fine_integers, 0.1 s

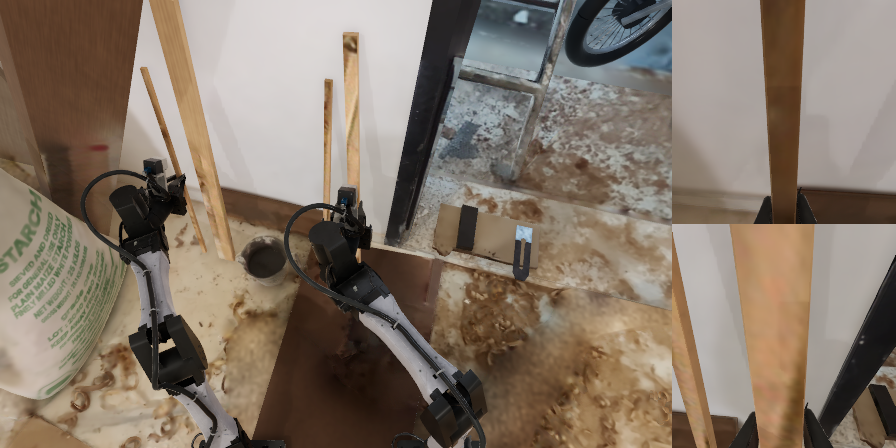R 474 -29 362, 94 -21 -26, -20 -98 9, 25. L 602 393 277, 94 -22 -27, -21 -98 5, 12. Camera 0 -1 1186, 46 1 -89, 0 -100 -1
47368,-2906,36191,23482,-1537,17836,2460,60186,39332,27654,23711,-2078,17827,1225

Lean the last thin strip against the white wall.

47549,-3499,38351,23058,-2600,18545,16,60529,39107,29293,23390,-2806,18253,0
